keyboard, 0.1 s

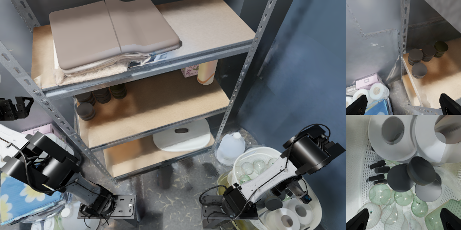R 499 942 241, 28 95 -15, -84 17 -52, 93. L -521 534 415, 1 55 84, 100 -2 0, 95. Camera 1195, 0 83 56, 100 0 0

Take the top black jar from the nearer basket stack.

R> d2 f2 k1 e4 j1
